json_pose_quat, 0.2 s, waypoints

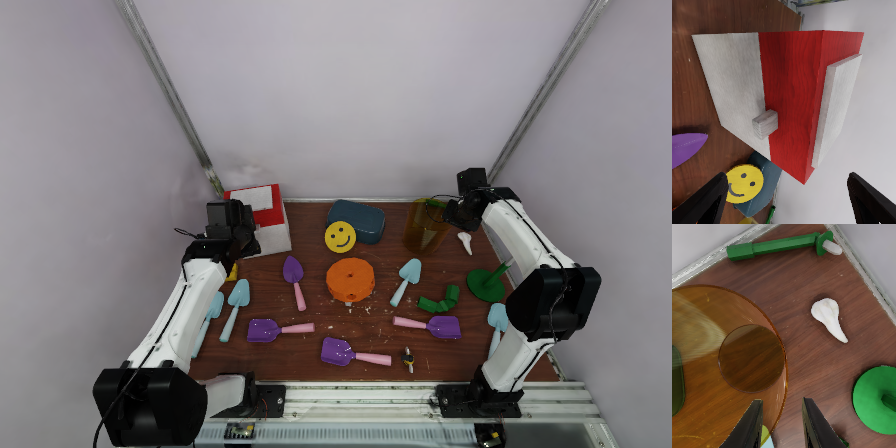R 469 -329 191, 45 -21 -87, -51 -86 -6, 27. L 403 322 248, 79 7 -61, 60 14 79, 92. Camera -49 63 800, 64 1 -77, 0 -100 -1
{"right": {"position": [0.469, -0.329, 0.191], "rotation": [0.040, 0.929, -0.266, 0.255], "gripper": 0.027}, "left": {"position": [0.403, 0.322, 0.248], "rotation": [0.309, 0.577, 0.689, 0.312], "gripper": 0.092}}

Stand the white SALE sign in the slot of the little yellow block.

{"right": {"position": [0.469, -0.329, 0.192], "rotation": [0.041, 0.928, -0.267, 0.256]}, "left": {"position": [0.399, 0.376, 0.242], "rotation": [0.236, 0.573, 0.727, 0.297], "gripper": 0.093}}
